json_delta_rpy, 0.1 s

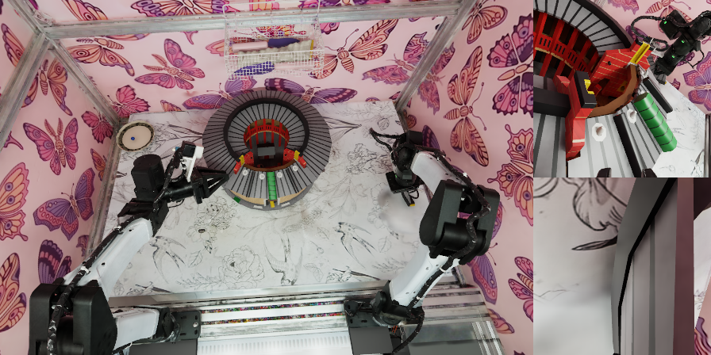R 361 -468 41, 1 -37 -93, 4 -93 37, 4. L 352 111 230, 35 -91 -22, -74 -41 53, 16. Camera 25 7 869, 44 -2 -90, -6 -100 -1

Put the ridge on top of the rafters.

{"right": {"position": {"x": -1.4, "y": 0.2, "z": 7.4}, "rotation": {"roll": -0.2, "pitch": 0.1, "yaw": 0.0}, "grip": 0.00}, "left": {"grip": 0.17}}
